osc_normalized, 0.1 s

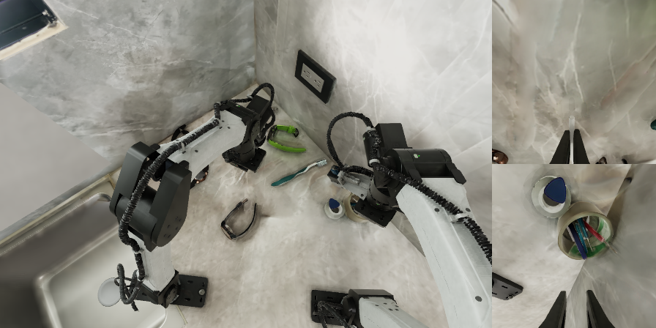R 224 -252 133, 3 -25 -97, 84 -51 16, 20. L 340 63 33, -1 -1 -100, -39 -92 1, 4. Camera 60 -5 717, 39 9 -92, 10 -99 -6

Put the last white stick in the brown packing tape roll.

[-0.008, 0.048, 0.125, 0.100, -0.114, -0.087, 0.55, -0.027, -0.146, 0.076, -0.100, -0.079, -0.119, 0.99]
